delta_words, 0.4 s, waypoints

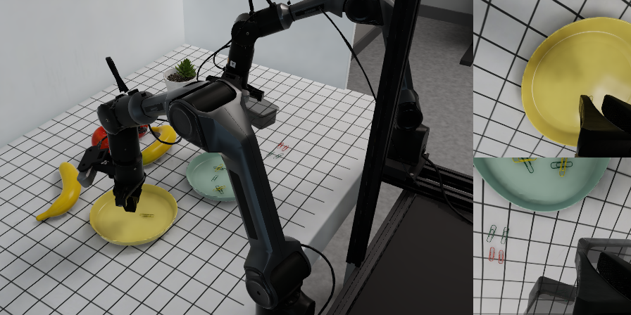R -10 684 1115, -13 99 -2, -93 -11 36, 19. L -215 728 829, -5 100 6, 8 -5 100, 19. Camera 776, 0 59 81, 100 -1 0

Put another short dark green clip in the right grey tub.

R left 36 down 44 near 142 tipnear 3 cw 4 tipright 4 open 1 L up 5 away 2 tipaway 0 open 1
